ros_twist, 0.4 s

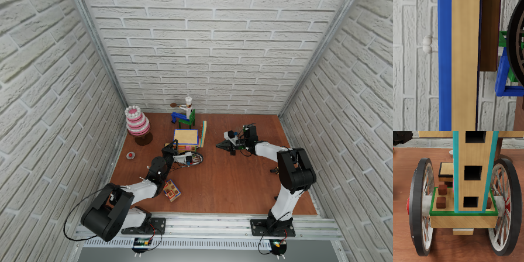R 369 -57 142, 2 98 -21, 100 -2 3, 0. L 350 169 196, 96 -28 2, 2 -3 -100, 15. Camera -115 67 889, 62 0 -79, 1 -100 1

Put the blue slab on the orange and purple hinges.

right_twist: {linear: {x: 0.001, y: -0.001, z: 0.000}, angular: {x: 0.00, y: 0.00, z: 0.00}}
right_gripper: {position: 0.000}
left_twist: {linear: {x: 0.000, y: -0.002, z: 0.000}, angular: {x: 0.00, y: 0.00, z: 0.00}}
left_gripper: {position: 0.000}
